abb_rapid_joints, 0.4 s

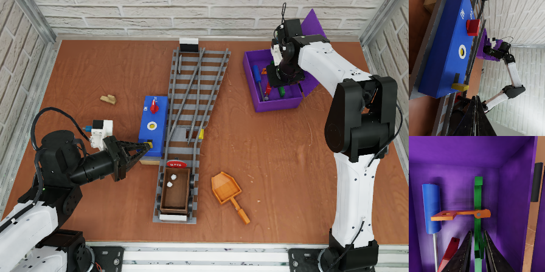R joints 10 137 114 -48 6 -2, 537 -237 21, 33 -6 -94, 16 -98 12, 21. L joints -6 57 15 16 48 -69, 250 153 128, 52 -80 -30, 18 -25 95, 0. Camera -6 6 716, 44 0 -90, 1 -100 0
T_ROB_R: MoveAbsJ [9.5,136.6,114.2,-47.9,6.3,-2.4], vmax, fine, tool0;
T_ROB_R: g_MoveTo 20.8;
T_ROB_L: MoveAbsJ [-5.9,57.1,14.6,15.8,47.8,-69.3], vmax, fine, tool0;
T_ROB_L: g_MoveTo 0.0;

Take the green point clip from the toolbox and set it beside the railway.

T_ROB_R: MoveAbsJ [9.6,135.0,114.1,-48.0,6.8,-2.0], vmax, fine, tool0;
T_ROB_R: g_MoveTo 11.5;
